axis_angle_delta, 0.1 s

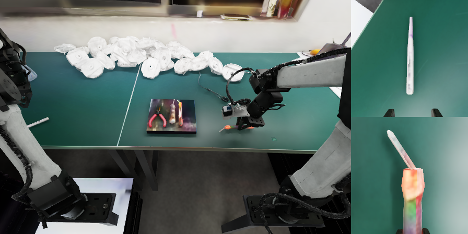R 293 -246 21, -1 26 -97, 100 4 0, 15. L 327 593 119, -20 28 -94, 81 59 0, 32. Camera -88 3 547, 63 2 -78, 2 -100 -1

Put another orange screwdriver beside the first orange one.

right position: 0.6 0.9 6.3; rotation: 0.01 -0.06 -1.00 10.5; gripper: 0.0
left position: 0.0 0.0 0.0; rotation: -0.45 0.89 -0.09 0.1; gripper: 3.1
